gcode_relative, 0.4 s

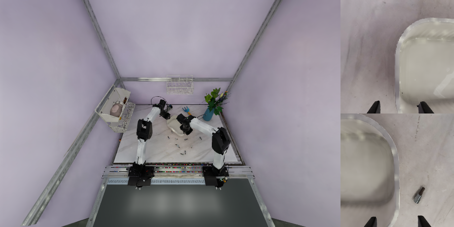R 317 -83 105, 20 -9 -98, -72 -69 -8, 42. L 493 90 100, 23 -42 -88, -71 -69 14, 42. Camera -127 70 919, 63 0 -77, 0 -100 0

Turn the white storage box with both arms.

T1 G91 G1 X3.4 Y-1.2 Z-19.9 A0.0 B0.0 C0.0 S41.6
T2 G91 G1 X6.5 Y-4.6 Z-18.4 A0.0 B0.0 C0.0 S41.6
